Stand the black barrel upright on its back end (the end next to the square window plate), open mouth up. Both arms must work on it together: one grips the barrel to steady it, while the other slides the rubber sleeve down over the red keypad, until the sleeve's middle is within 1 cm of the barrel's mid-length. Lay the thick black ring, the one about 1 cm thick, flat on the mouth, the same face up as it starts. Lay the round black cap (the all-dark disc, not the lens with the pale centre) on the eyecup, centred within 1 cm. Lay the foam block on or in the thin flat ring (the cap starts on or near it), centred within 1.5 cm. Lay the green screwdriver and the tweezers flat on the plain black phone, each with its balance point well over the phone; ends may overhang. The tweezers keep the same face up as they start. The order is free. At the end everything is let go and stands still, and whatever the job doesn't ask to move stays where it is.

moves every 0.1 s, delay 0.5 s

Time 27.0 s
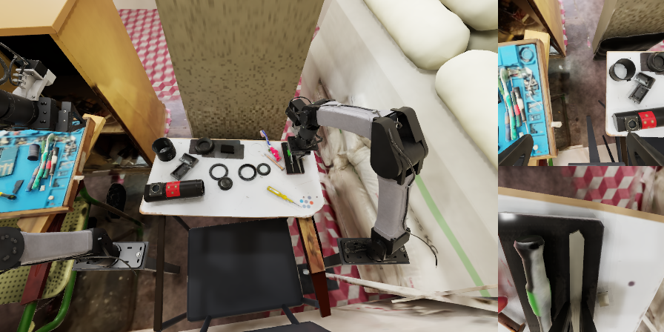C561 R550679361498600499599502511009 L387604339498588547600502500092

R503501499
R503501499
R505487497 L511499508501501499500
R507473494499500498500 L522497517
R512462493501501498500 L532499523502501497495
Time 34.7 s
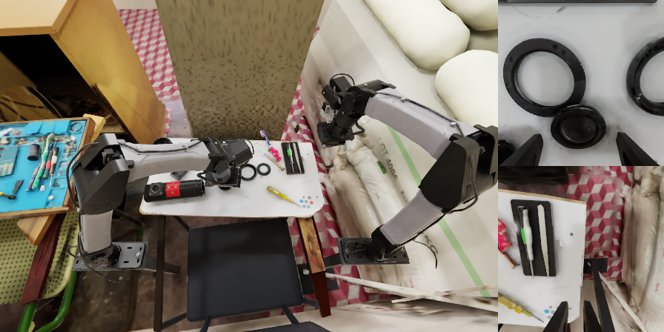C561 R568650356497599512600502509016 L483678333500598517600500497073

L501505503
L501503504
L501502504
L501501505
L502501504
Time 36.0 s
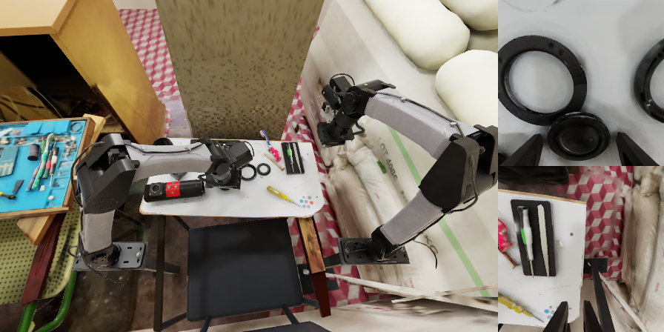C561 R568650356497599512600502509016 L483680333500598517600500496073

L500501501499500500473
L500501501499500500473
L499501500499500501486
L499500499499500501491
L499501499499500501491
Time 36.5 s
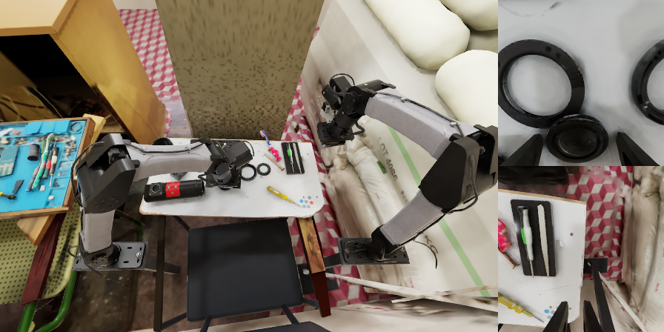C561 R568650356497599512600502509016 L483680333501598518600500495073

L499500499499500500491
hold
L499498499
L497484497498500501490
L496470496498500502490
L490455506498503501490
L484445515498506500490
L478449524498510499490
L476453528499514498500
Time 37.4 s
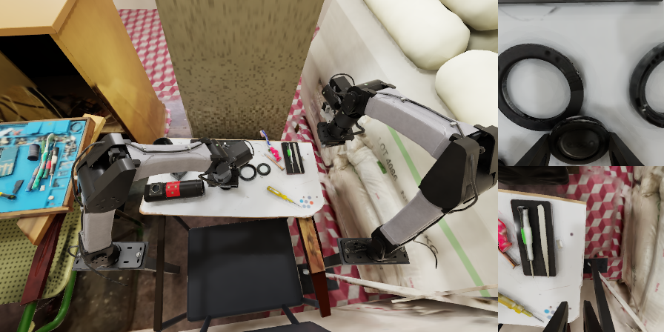C561 R568650356497599512600502509016 L483680334501598518600500496055

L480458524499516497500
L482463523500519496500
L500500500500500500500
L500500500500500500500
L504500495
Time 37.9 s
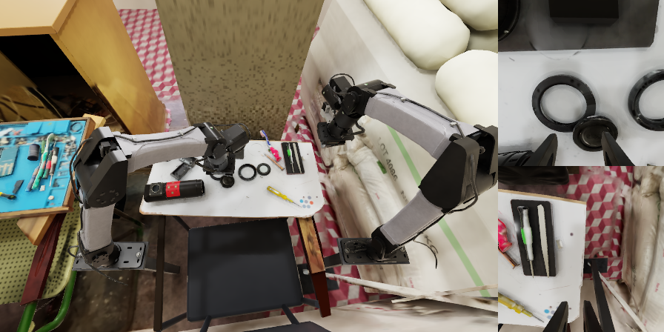C561 R568650356497599512600502509016 L478671345500599517600502492044

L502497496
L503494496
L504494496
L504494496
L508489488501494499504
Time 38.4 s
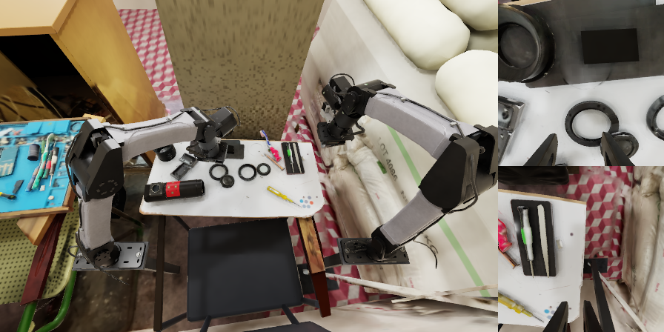C561 R568650356497599512600502509016 L473670351500599516599503485044

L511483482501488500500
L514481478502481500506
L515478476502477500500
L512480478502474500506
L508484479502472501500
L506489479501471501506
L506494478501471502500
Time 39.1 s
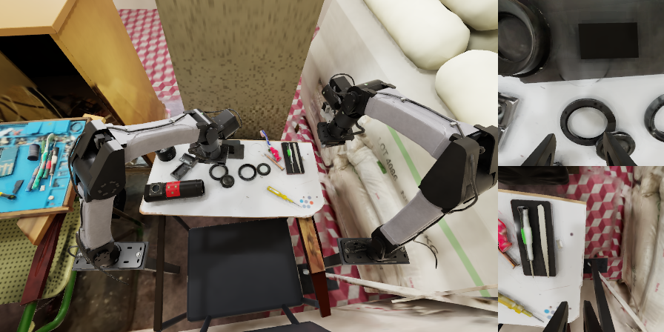C561 R568650356497599512600502509016 L477668347499599516600502494050

L502497483500478502500
L501498485500480502500
L499498487500481502500
L501497487500482502500
L500497487500486503500
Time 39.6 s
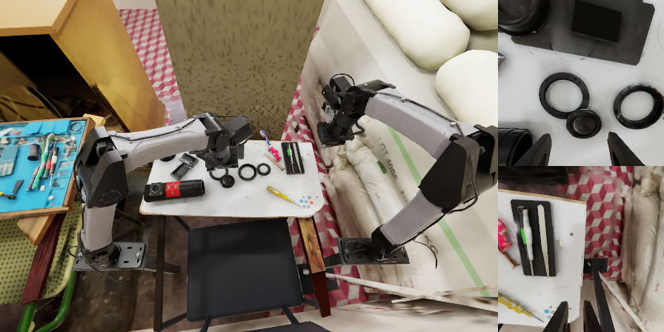C561 R568650356497599512600502509016 L483665342497598518598499520058

L499498488500487503507
L498500489500487503507
L498501489500486503500
L499501489500485503500
L498500490500488503500
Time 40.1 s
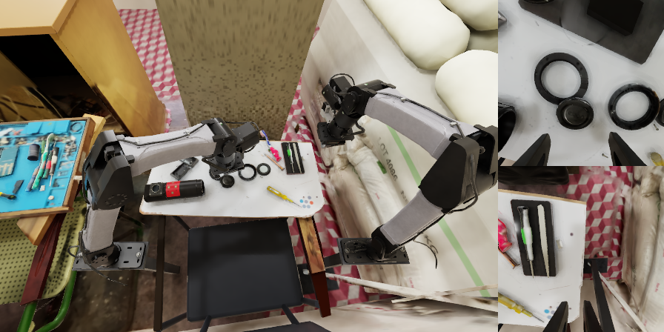C561 R568650356497599512600502509016 L485666338495598517592498539058

L496497492500491503500
L494496494500494503500
L494495494500496503500
L494495494500498503500
L494495494500498504500
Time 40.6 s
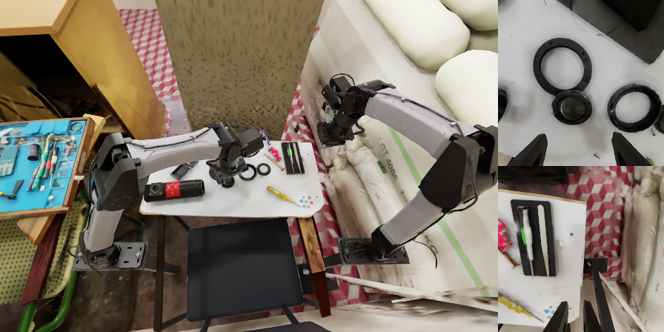C561 R568650356497599512600502509016 L487668336493598516585498552065

L495495495500499503500
L497496497
L498498498
L499498500
hold
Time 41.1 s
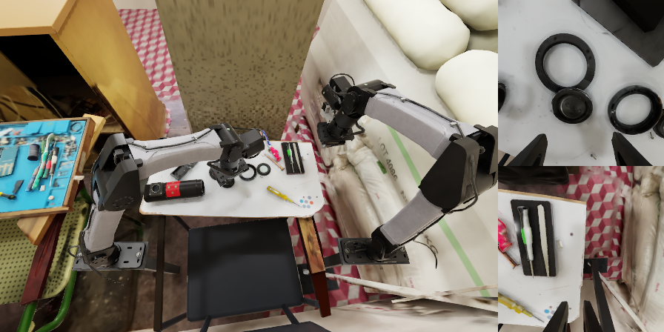C561 R568650356497599512600502509016 L486667335491598516583499556065

hold
hold
hold
L500507506500500497500
L499515512500499495500
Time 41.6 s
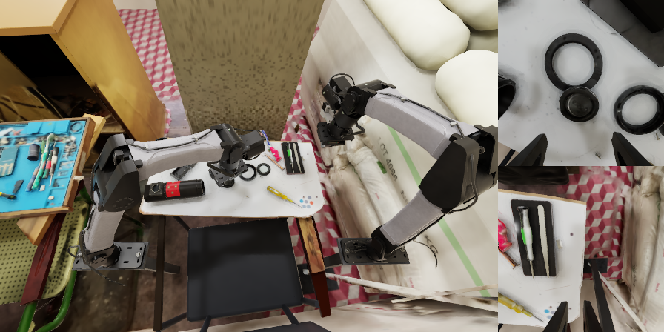C561 R568650356497599512600502509016 L485667334489598515583501556065

L499516512500499494500
L499520511500500495500
L500519510500501496500
L502515507500501496500
L502516506499502497500
L501518505499502497500
L499519505498502498500
L498521503
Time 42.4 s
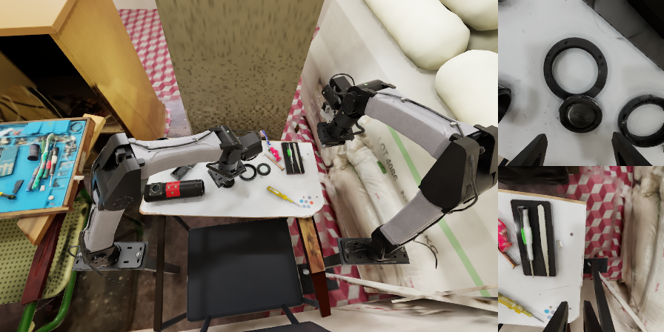C561 R568650356497599512600502509016 L483671336489598516582500558065

L499520503
L499522502498502499500
L500521502498502499500
L500520501498502499500
L500518500498502499500
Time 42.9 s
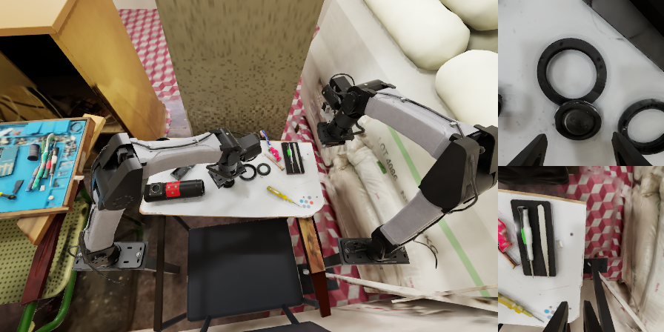C561 R568650356497599512600502509016 L484673337490598516582499557065

L500516500498502499500
L500515501498502499500
L500515501498502499500
L500515501498502499500
L500515501498502499500
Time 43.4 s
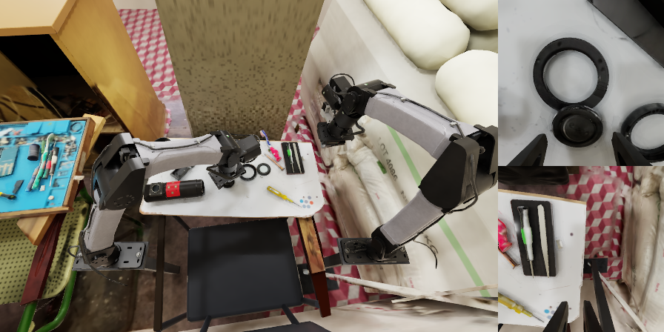C561 R568650356497599512600502509016 L483676337490598516582499557065

L500512500498502499500
L501507501
L501502501
hold
hold
hold
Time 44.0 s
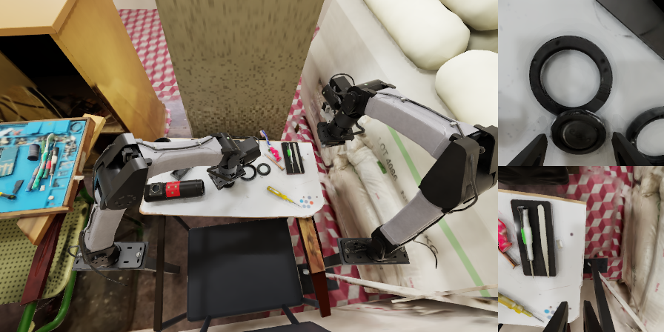C561 R568650356497599512600502509016 L483679336490598516583500556065

hold
hold
L498500501
L496501502
L497500502
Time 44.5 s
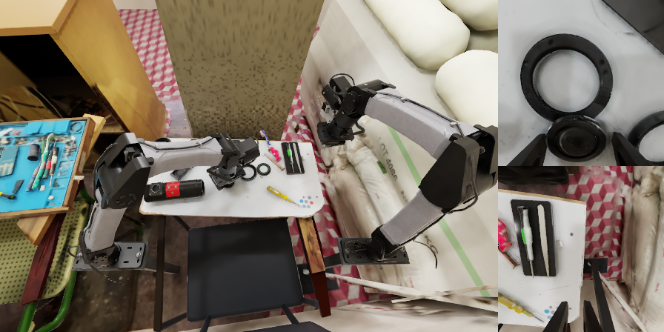C561 R568650356497599512600502509016 L484680337492599515583499555065

L498499502
L499499501
L499499502
L498499502
L498499502
L498499501
L499499501
L498498502
L498498502
L499498501500499500480
L499498502500499500480
L499498501500499500490
L499498500500500500492
L499498500500500500492
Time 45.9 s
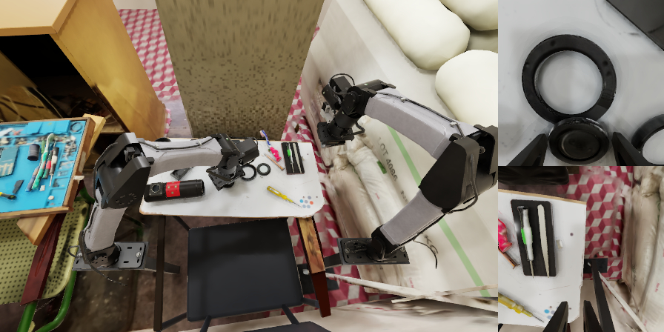C561 R568650356497599512600502509016 L483680337491599514584499555065

L500498500500500500492
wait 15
L500498500
L500497500
L497483498499500501490
L494470496498500502490
L491456507497502502490
L487447518497504500490
L483451530497508499490
L479463533496511499490
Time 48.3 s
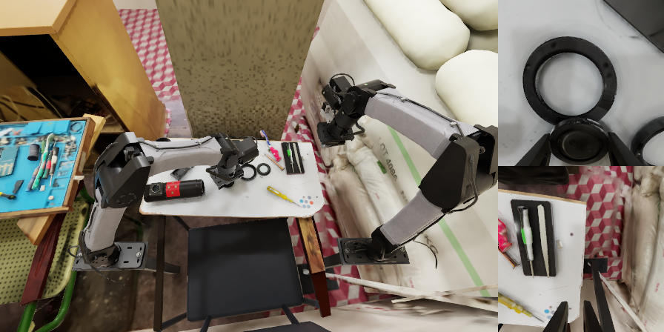C561 R568650356497599512600502509016 L482680337490599514583500555055

L480474530496514499490
L481485529496516499490
L482495530496518499490
L482501531496518499490
L481510533496518500490
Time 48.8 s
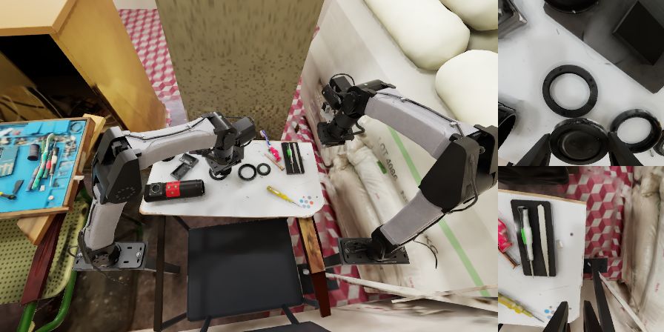C561 R568650356497599512600502509016 L478663348492599512585500552054

L481516533496518500490
L483519529496517500490
L490516521496514500490
L493516516497513500490
L495516513497512500490
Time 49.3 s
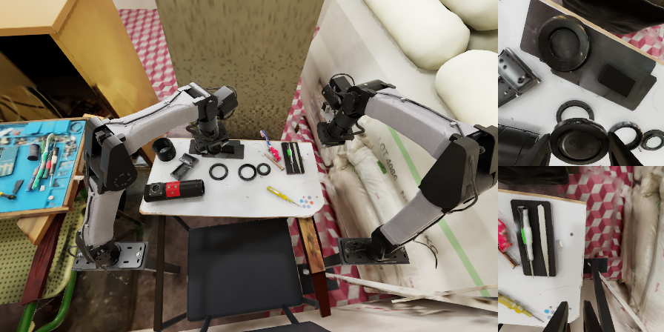C561 R568650356497599512600502509016 L470657361497599512592498539054

L495517511497511500490
L494517512498508500490
L496517510498507500490
L498515509499506499490
L500516509499506499490
